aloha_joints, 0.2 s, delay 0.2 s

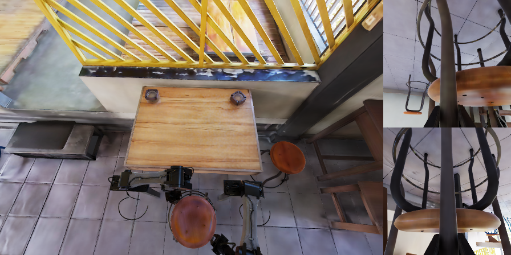R joints 169 169 82 -20 33 -59, -259 -165 -265, 36 48 -80, -79 61 1, 21. L joints -88 163 41 43 30 -113, -72 75 -246, -50 -17 -85, 35 -94 -2, 21. Camera -119 -40 942, 46 3 -89, 4 -100 -1
[-1.534, 2.837, 0.716, 0.749, 0.529, -1.967, 0.23, 2.942, 2.944, 1.429, -0.354, 0.581, -1.030, 0.23]

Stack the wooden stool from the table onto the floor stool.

[-1.515, 2.954, 0.787, 0.810, 0.549, -1.947, 0.00, 2.925, 3.011, 1.461, -0.295, 0.572, -1.058, 0.00]
